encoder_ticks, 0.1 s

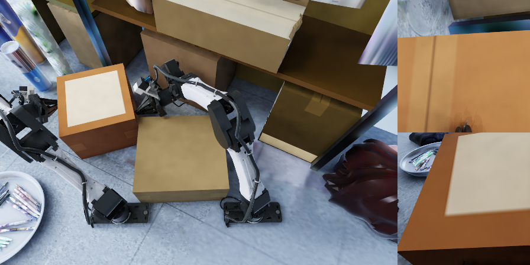R joints 33 126 98 -31 -68 -47, 323 171 160, -35 89 -31, 94 31 -16, 0. L joints 53 136 116 -83 67 21, 379 482 137, 68 -61 -40, 20 -37 91, 0. Camera -171 -35 890, 49 -1 -87, -1 -100 1
2425,3478,3169,1691,1274,1518,0,2655,3593,3365,1107,2805,2292,0

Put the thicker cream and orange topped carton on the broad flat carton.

2425,3478,3174,1688,1275,1519,0,2658,3595,3363,1108,2807,2285,0
